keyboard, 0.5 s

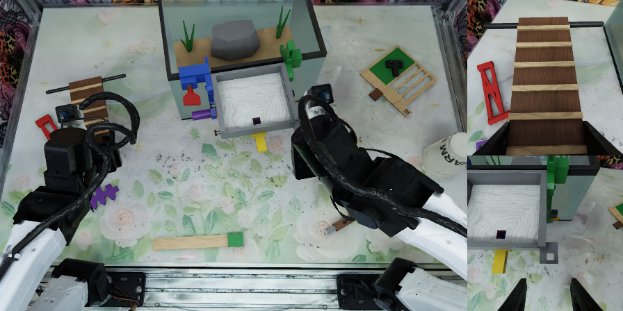R 127 623 262, -13 71 69, 98 0 18, 45. L -308 721 296, -16 64 75, 98 0 22, 72. Camera 844, -1 94 34, 100 2 0

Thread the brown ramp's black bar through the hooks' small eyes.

L> d19 r19 s30 k5 e17 j2 x41
